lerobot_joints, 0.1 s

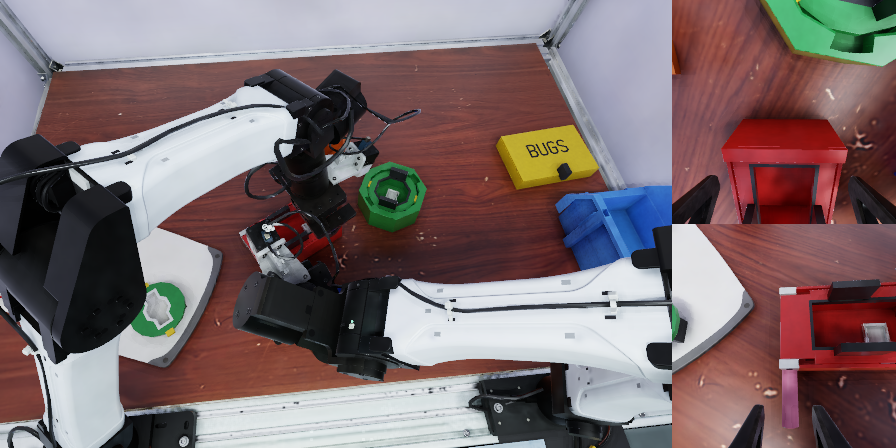R joints 73 99 57 -12 26 36, 189 74 72, 56 37 -74, 49 -87 -6, 33. L joints -42 121 100 -64 1 18, 313 15 64, 5 -6 -100, -87 -49 -1, 94. Camera 10 11 617, 44 -5 -90, -9 -100 0
{"right_j1.pos": 72.5, "right_j2.pos": 99.0, "right_j3.pos": 56.8, "right_j4.pos": -12.3, "right_j5.pos": 25.9, "right_j6.pos": 36.4, "right_grip.pos": 34, "left_j1.pos": -42.5, "left_j2.pos": 121.1, "left_j3.pos": 100.1, "left_j4.pos": -64.5, "left_j5.pos": 1.1, "left_j6.pos": 17.6, "left_grip.pos": 99}

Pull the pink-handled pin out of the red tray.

{"right_j1.pos": 71.7, "right_j2.pos": 104.5, "right_j3.pos": 59.8, "right_j4.pos": -13.3, "right_j5.pos": 26.1, "right_j6.pos": 35.3, "right_grip.pos": 33, "left_j1.pos": -42.2, "left_j2.pos": 126.5, "left_j3.pos": 101.6, "left_j4.pos": -64.9, "left_j5.pos": 0.9, "left_j6.pos": 17.4, "left_grip.pos": 100}
